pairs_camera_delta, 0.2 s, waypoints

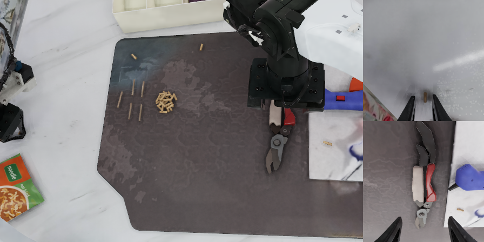R 168 -28 691, 17 39 91, 97 7 -21, 64. L -331 21 840, 18 39 90, 88 35 -32, 22. Camera 719, -18 -39 -90

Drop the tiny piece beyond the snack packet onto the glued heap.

R: rotation rx=-0.1 ry=+0.1 rz=+0.0 grip=+1 | L: position x=+3 y=+3 z=+4 rotation rx=-0.1 ry=-0.2 rz=-0.4 grip=+1
